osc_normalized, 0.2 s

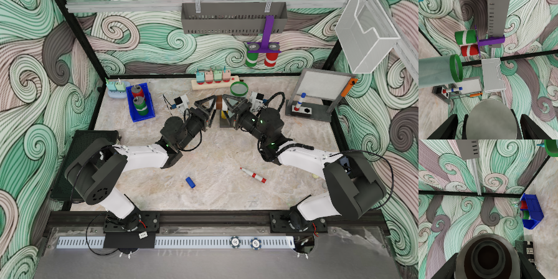R 350 -40 265, 71 71 4, 6 1 -100, 59. L 348 0 263, 76 -64 13, -17 0 99, 68. Camera -157 2 876, 51 2 -86, 0 -100 -2

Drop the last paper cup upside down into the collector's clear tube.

[0.000, 0.000, 0.000, 0.000, 0.000, 0.000, -0.17, -0.005, -0.006, -0.002, 0.003, -0.002, -0.008, -0.32]
